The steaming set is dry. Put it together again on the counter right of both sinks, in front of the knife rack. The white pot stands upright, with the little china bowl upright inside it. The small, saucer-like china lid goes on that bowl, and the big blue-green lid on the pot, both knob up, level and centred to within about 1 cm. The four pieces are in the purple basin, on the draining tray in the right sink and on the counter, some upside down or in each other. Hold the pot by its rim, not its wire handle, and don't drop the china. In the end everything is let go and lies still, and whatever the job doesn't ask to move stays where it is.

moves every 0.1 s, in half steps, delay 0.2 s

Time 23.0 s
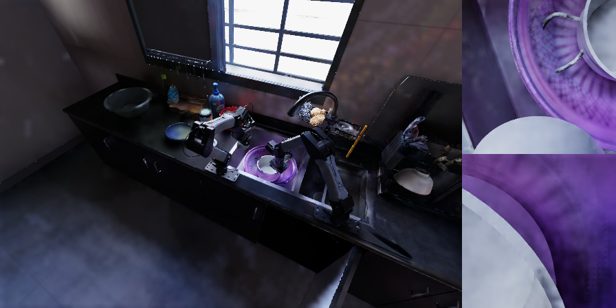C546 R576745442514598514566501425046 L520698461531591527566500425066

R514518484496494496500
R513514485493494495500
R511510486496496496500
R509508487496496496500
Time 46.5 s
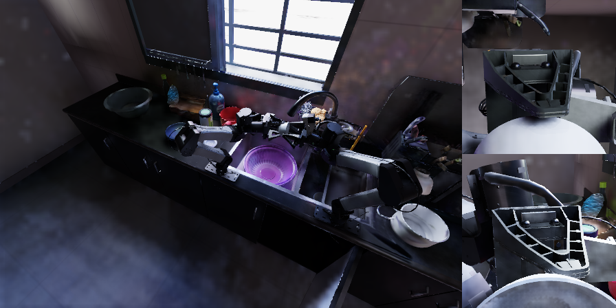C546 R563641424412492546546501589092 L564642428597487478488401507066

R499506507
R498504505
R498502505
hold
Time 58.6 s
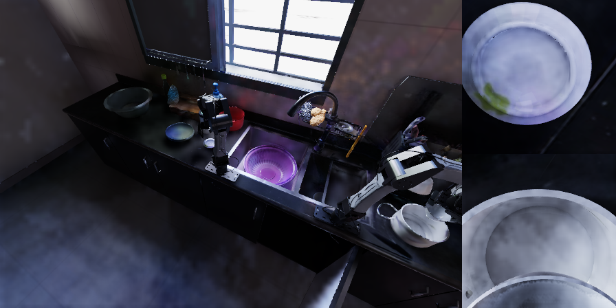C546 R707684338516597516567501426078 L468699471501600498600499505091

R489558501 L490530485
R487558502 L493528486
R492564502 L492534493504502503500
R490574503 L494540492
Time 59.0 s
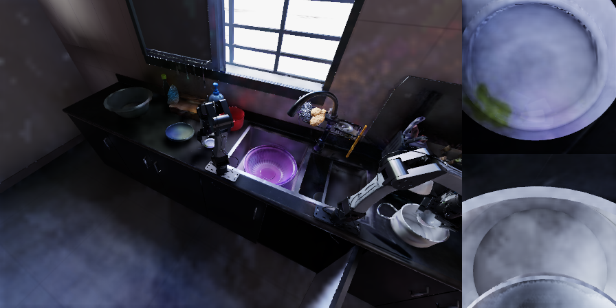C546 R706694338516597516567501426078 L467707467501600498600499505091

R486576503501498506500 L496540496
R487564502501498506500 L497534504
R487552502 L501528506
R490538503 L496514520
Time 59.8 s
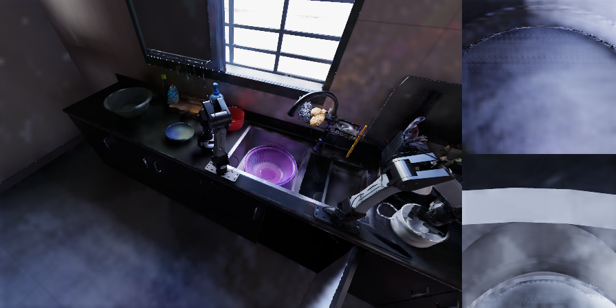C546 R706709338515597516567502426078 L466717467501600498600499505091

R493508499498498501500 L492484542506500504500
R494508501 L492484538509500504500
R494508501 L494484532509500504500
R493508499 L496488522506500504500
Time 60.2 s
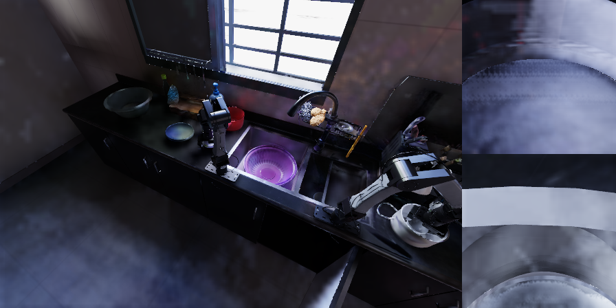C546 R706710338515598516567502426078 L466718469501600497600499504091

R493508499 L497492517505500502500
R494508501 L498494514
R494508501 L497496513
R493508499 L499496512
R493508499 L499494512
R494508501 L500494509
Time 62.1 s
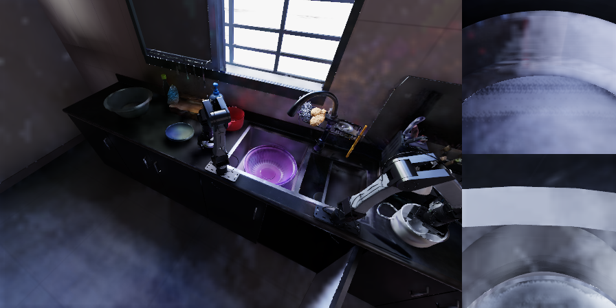C546 R706710338515598516567502426078 L465718470500600498600500504091

R496504500 L501496506
L499494507
L499496507
R497502499497498499514 L499496507502500499494
R497502499497498499508 L499496507502500499494
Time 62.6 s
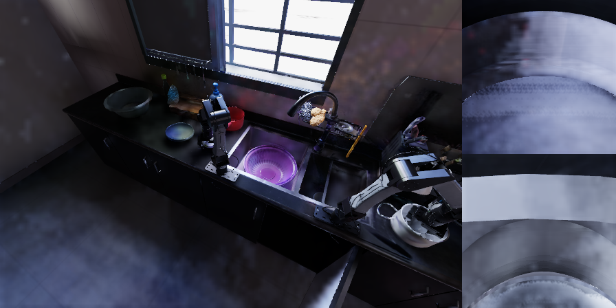C546 R705711338515598516567502426078 L465718470500600498600500504091

L499496507502500499488
L499494507503500501488
L499494507503500501488
L498496505501500502494
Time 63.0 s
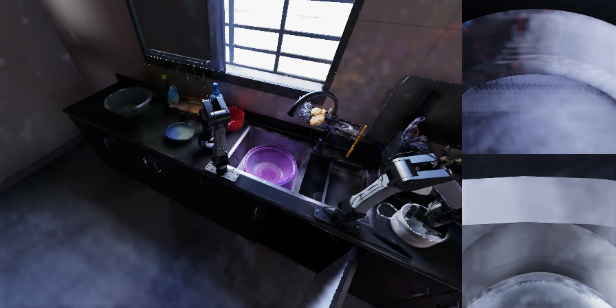C546 R705711338515598516567502426086 L465718470500600498600500504083

L498496505501500502494
R504480500496500497500 L496468509505500502494
R510464502496498496500 L493442513510500502504
R511440504497498495500 L499426512513500500500
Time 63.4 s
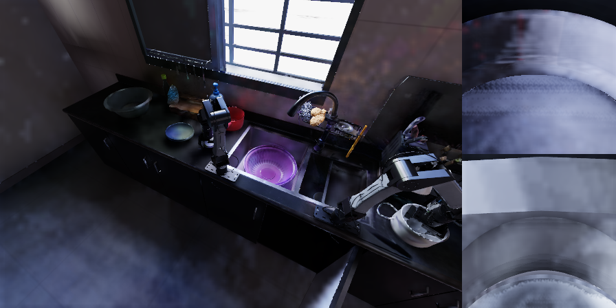C546 R705711337514598516567502426086 L465717469501600498600500504082

R519418506496498493500 L501418515517500498500
R524398513498496487500 L518426504514500493500
R521392519502496486500 L530432501514498488500
R505398529504492487494 L544446498514496484500
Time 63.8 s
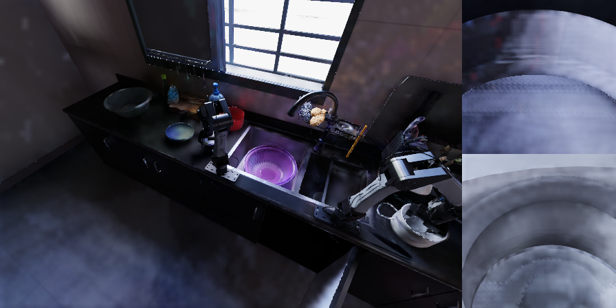C546 R703705338512598515568503427086 L467709467501600498600499504083

R494408537509490487494 L556454496514496479500
R474434551513486489488 L564464495512494474500
R460454558513484491488 L567468491511492472500
R466472548513486494488 L551478495509492478500
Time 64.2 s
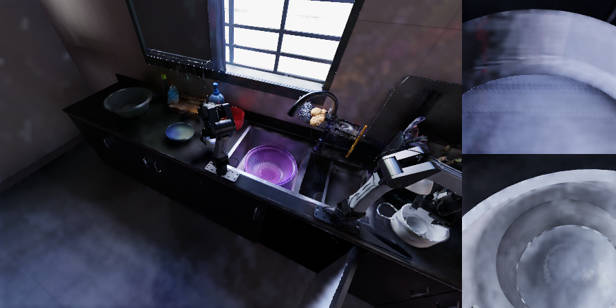C546 R700692341513598517570503429078 L473702463509600500599491505083

R455482549514484497488 L556478492506492477500
R449486555517484498488 L563478484504494473500
R438480564518480496488 L572474479505494470500
R437474567520478495488 L574472483507492470500
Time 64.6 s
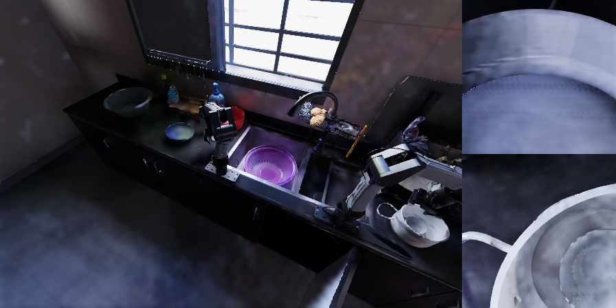C546 R693688348515596523576503435056 L482698461520598504598480508083

R437474567521478494491 L576472482506492468500
R437476567522478496500 L578472481505492466500
R436476568524478495500 L577470479505492466500
R437476567524476495500 L577470479503492465500
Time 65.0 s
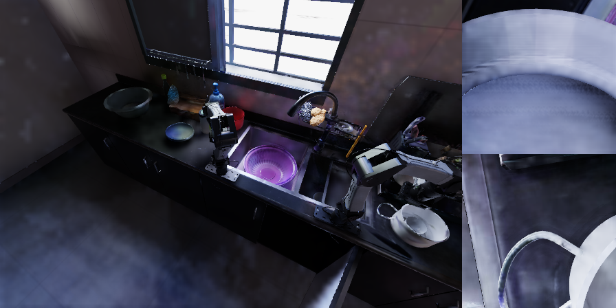C546 R682684357516594531582505443044 L492694458532594508594468509083

R436474568526476494500 L576470478503492465500
R436474568527476496500 L576470478502494463500
R435472566529476495500 L576468478502494463500
R435472566530476496500 L576468478501496462500
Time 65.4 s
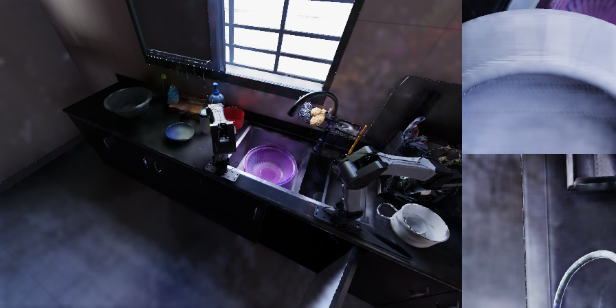C546 R672680366516589542589506454044 L502690455544589512589455509083

R435472566530476496500 L576466478500498460500
R433470567530476498500 L575466476498498461500
R429470564531476500500 L574464474497500459500
R428470563533476504500 L574464470495500458500
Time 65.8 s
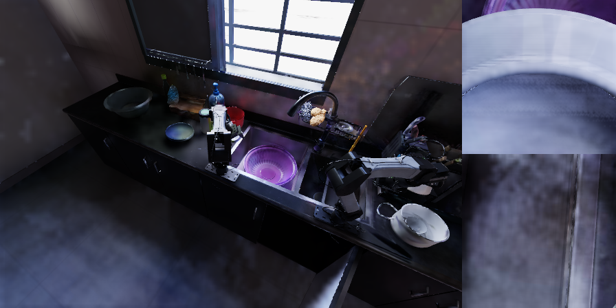C546 R662676375514583554594505467044 L513685452557581514581442506083

R428468561534476505500 L572464469492504457500
R428466561534476505500 L570462465490506458500
R426468557533474508500 L567460464488508459500
R425466556532474511500 L565462461486510458500
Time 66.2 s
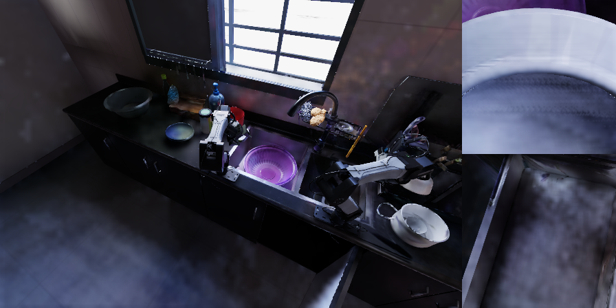C546 R653672382510575565598504481044 L522681449569570515571430502082

R423466552531472513500 L562462458482512460500
R420466549530472516500 L560460454480514461500
R419466543528470520500 L557458453479518463500
R415466540527468522500 L552458452478518464500
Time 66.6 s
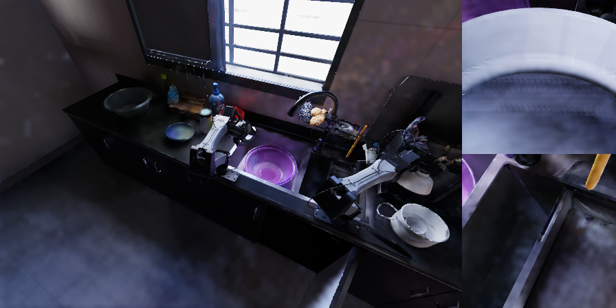C546 R640668392497563577600503501044 L533674444584553509554416495082

R416464538526466525500 L549458451477520467500
R412464535522464527500 L546458450478522469500
R412462530519462529500 L544458449477524471500
R412462526517462530500 L540460451476524474500
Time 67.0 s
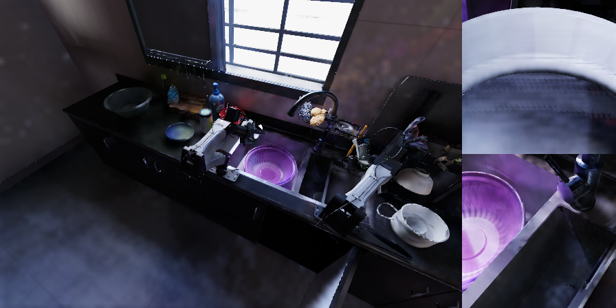C546 R630663398481553583598504520044 L541668440592538499538408492082

R416464524513460530500 L540460451475526477500
R416466524508460530500 L538460452474526479500
R418466523507458528500 L538462452476528483500
R420470524504458527500 L538464454477526485500
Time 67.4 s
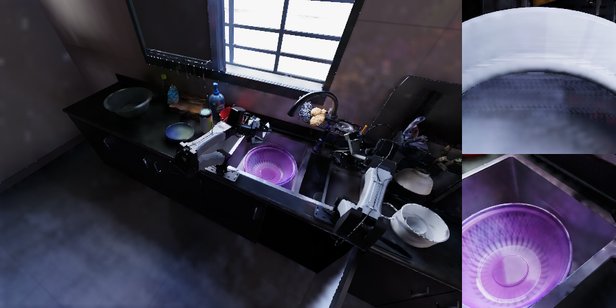C546 R617656403458540582590505543044 L549659433597521485520402492082

R421464522504458522500 L538464454479526484500
R421458522505456520500 L537464457481524485500
R423454521506456517500 L536468460480524487500
R423448521510456515500 L535468462482522487500
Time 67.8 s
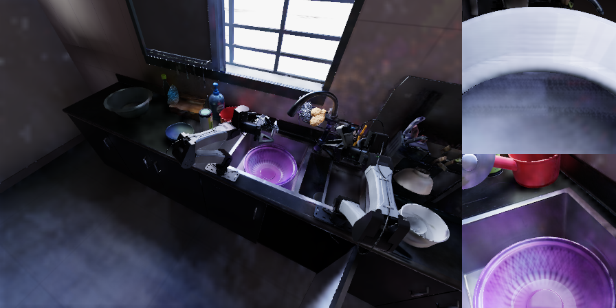C546 R605650408437529573577505564044 L556650426595506470504400495082

R425446520511460513500 L531472464483520488500
R430448517510464511500 L527478469485518492500
R448458513506474508500 L521488479487512497500
R459466512504480507500 L515492486490508498500
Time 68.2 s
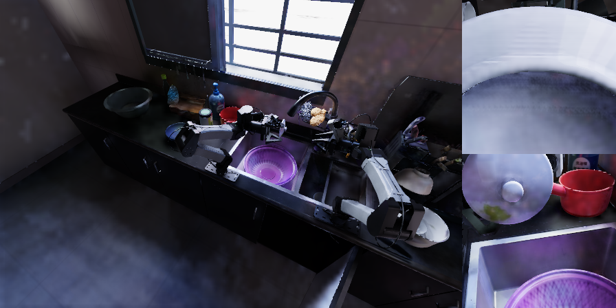C546 R593645413421521558560502580044 L562643420590493457492400500082

R463468512504486507500 L510488488494506496500
R463468512503488505500 L511490490494504496500
R470470511502490504500 L509492491496504497500
R480472510502494504500 L506494495
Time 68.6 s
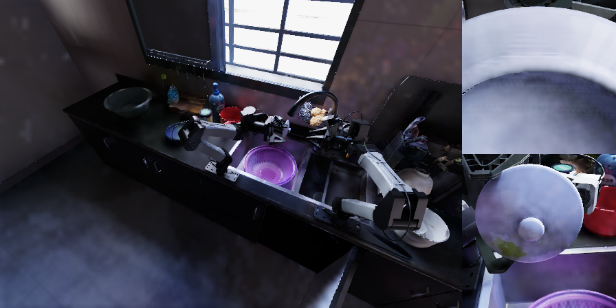C546 R586643415415517550551500586044 L564642417587490452491401505082

R484474513 L504494498
R482476513 L502492499
R481478512 L501492497
R482482513499500503500 L502492499
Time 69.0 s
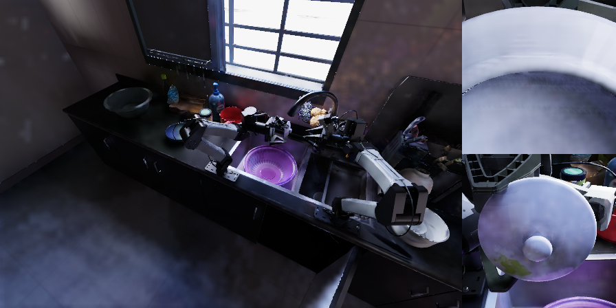C546 R582643416413516547547500588044 L565642417587489451491401507082

R485480514 L502492499
R490482512 L502492499
R494480510 L502492499
R495478507 L502492499
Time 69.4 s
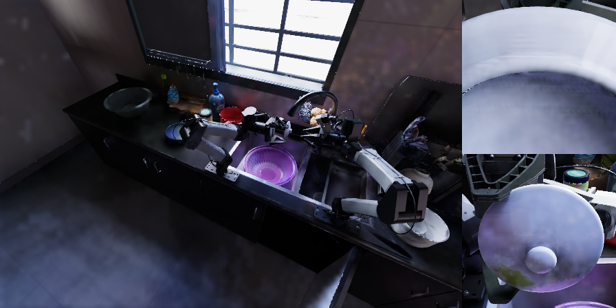C546 R580643417413517546547500588044 L565642416587489451491401507082

R495478507 L502492499
R495478507 L502492499
R495478507 L502494499
R494478505 L500494500
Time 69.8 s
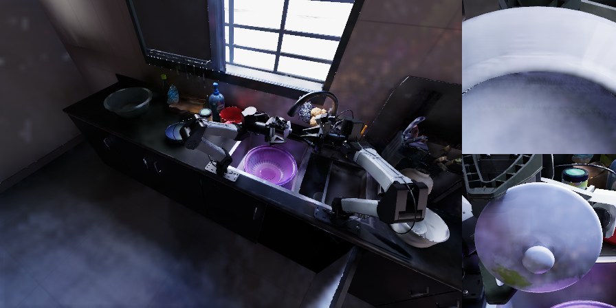C546 R580644418413517547547500588044 L565642416586489451491401507082

R494478505 L500494500
R497480504 L500494500
R498482505 L500494500
R497482504 L500494500
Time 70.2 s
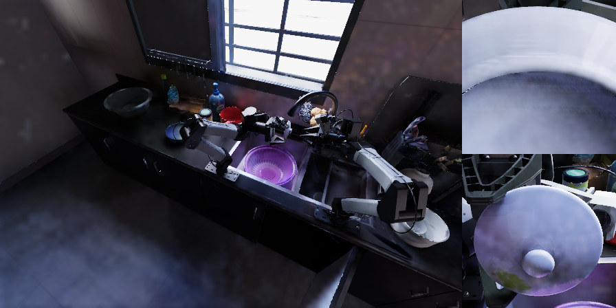C546 R580643418413517546547501588044 L565642416587489451491401507082

R497482504 L500494500
R497482504 L500494500
R497482504 L500494500
R497482504 L500494500
R499484503 L500494500
R499492503 L500494500
L500494500
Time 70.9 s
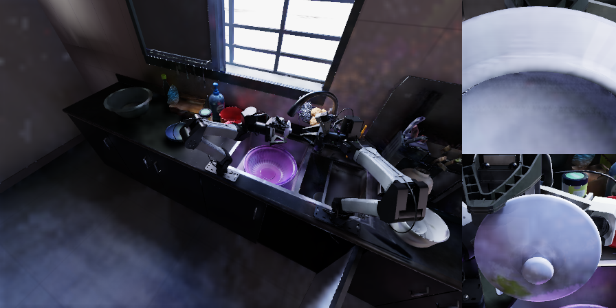C546 R580641418413516547547500588044 L565642416587489451491401507082

L500494500
L500494500
L500494500
R487510504497498504500 L500496500
R476522510496498504500
R465534515494500505500 L500500500
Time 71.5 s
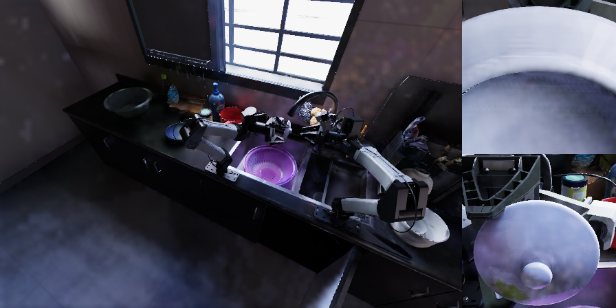C546 R579640419413514547547499588044 L565642416587489451491401507082

R464546518489504505500 L501502502500500500500
R476550514486504503500
R483548515485506501500 L503504501
R487542513487506502500
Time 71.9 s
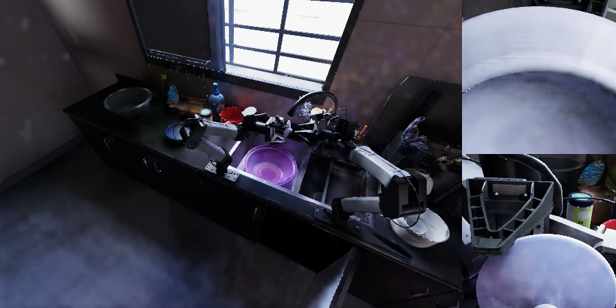C546 R572640421411510544544498590044 L565642416586488451490401507082

R485542510489504501500
R488544508488504499500
R491538509490504498500
R493530508492504497500
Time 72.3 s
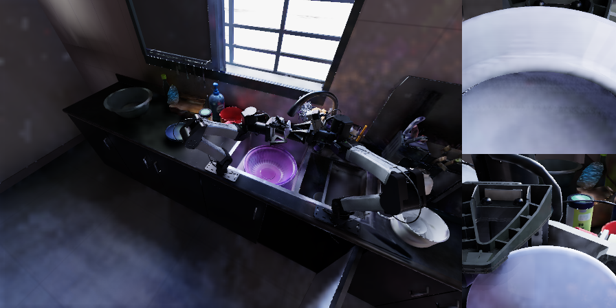C546 R570640422411508545545499589044 L566642416587488451490401507082

R495524507495504498500
R494516505
R496516504
R496516502
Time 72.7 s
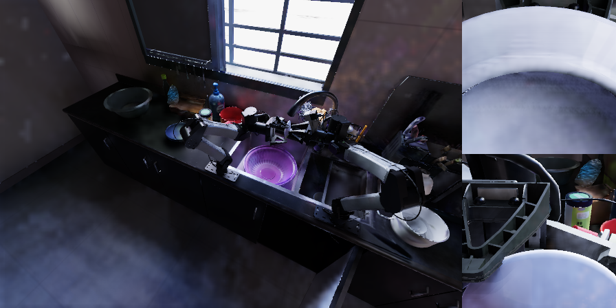C546 R568641424412509547547499588043 L566642417587488452491401507082

R496516500
R496518500
R496516500
R496516500
R496516500
R496516500
R496516500
R496516500
R496516500
R496516500
R496516500
R495522503
R495528503493500499500
R493532504493500499500
R495532503493500499500
R495532503492500497500
